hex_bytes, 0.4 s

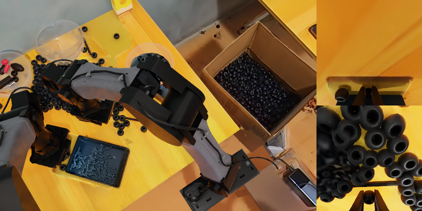R -174 796 267, 0 100 -1, 97 0 -25, 17. L -259 796 165, 14 99 -3, 25 -1 97, 12. Camera 810, 0 93 36, 100 0 0

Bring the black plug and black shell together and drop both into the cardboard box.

800800800800800800D927EE7E87F58167F17FDE8E
